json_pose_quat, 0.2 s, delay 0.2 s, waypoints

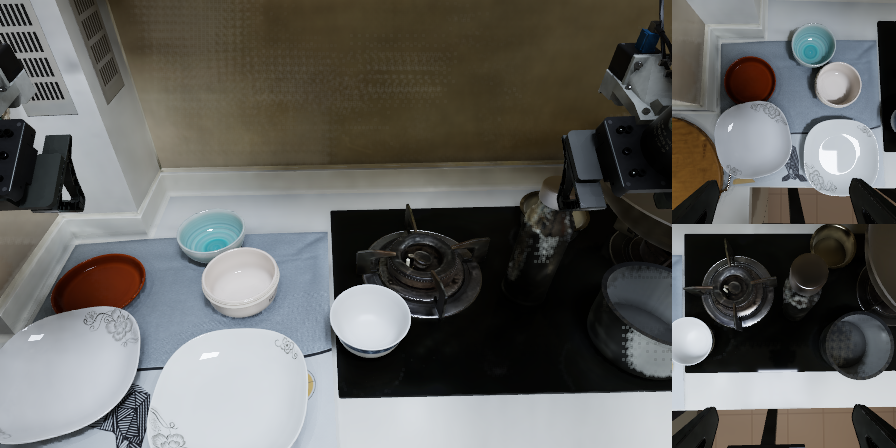R 272 -279 299, 46 -1 -89, 0 -100 1, 92. L 277 277 308, 49 0 -87, 1 -100 1, 92. Camera -64 -11 569, 75 0 -66, -2 -100 -2
{"right": {"position": [0.272, -0.279, 0.299], "rotation": [0.006, 0.972, -0.001, 0.234], "gripper": 0.092}, "left": {"position": [0.277, 0.277, 0.308], "rotation": [0.002, 0.968, 0.008, 0.252], "gripper": 0.092}}

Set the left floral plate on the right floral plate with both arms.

{"right": {"position": [0.276, -0.240, 0.281], "gripper": 0.085}, "left": {"position": [0.265, 0.299, 0.273], "rotation": [0.035, 0.971, 0.058, 0.231], "gripper": 0.078}}
